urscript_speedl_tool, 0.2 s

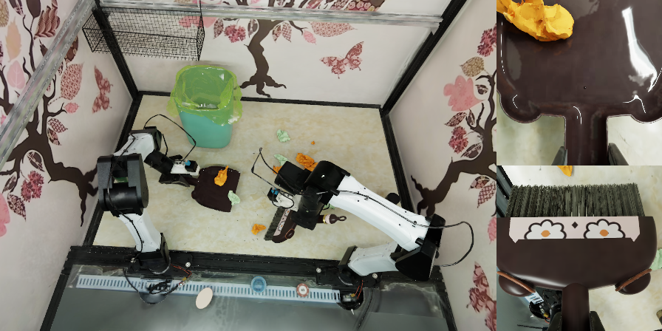R 177 785 280, 2 100 -1, 44 0 90, 21. L -201 907 467, 58 81 -10, -22 3 -98, 29. Camera 983, 2 86 51, 100 -2 0

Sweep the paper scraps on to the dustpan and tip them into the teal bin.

speedl(in_tool([-0.031, -0.036, -0.005, 0.05, 0.00, -0.02]), a=5) # right
rq_move(255) # right
speedl(in_tool([0.125, 0.002, 0.115, -0.66, -0.03, 0.66]), a=5) # left
rq_move(255) # left
